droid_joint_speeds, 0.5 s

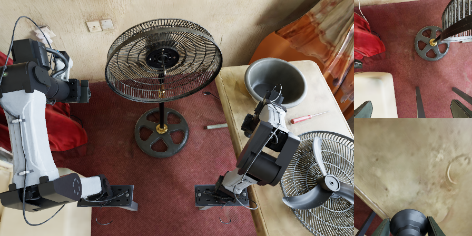R joints -30 92 55 -45 0 0, 258 -378 41, 14 -8 -99, -49 -87 0, 45. L joints 14 78 99 -85 5 11, 273 283 302, 46 2 -89, 3 -100 0, 92. Camera -99 -42 842, 47 -1 -88, -1 -100 1

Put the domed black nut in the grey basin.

[0.00, -0.76, 0.16, -0.27, 0.00, -0.01, 1.00, 0.00, 0.00, 0.00, 0.00, 0.00, 0.00, 0.00]
